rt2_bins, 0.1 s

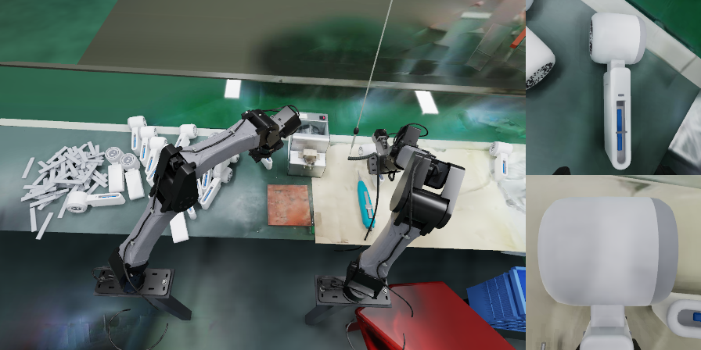R 414 -428 42, 50 6 -86, 13 -99 1, 22. L 411 -35 120, 52 9 -85, 51 -83 22, 54. Camera -173 -40 851, 55 0 -84, 4 -100 2

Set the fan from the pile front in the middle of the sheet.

0 128 128 128 128 128 128 255 128 128 128 128 128 128 107
